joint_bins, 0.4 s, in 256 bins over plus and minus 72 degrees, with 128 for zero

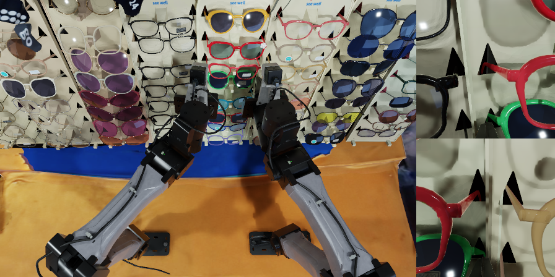R joints 22 70 62 -5 17 4, 400 -120 333, 97 8 -22, 8 -100 -1, 0. L joints -38 79 70 -3 -28 -7, 398 23 340, 97 -15 -20, -16 -99 -1, 0. Camera 48 18 903, 33 -2 -94, -1 -100 2

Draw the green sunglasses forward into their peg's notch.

128 128 128 128 128 128 0 128 128 128 129 128 128 0
